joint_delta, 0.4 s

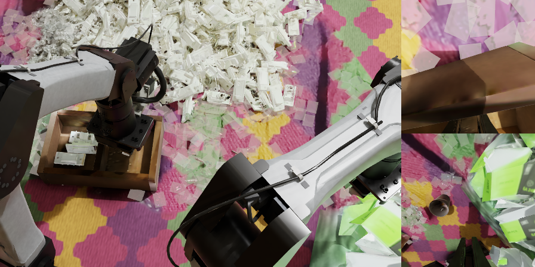R joints -36 99 92 -85 0 -1, 245 -313 182, -2 2 -100, -57 -82 0, 9. L joints -11 100 58 -48 0 -6, 279 79 24, -2 0 -100, -9 -100 0, 20. Camera -86 -175 870, 45 13 -88, 28 -96 0

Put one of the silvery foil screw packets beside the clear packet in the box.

R500500500500500500499 L496418558428501498500
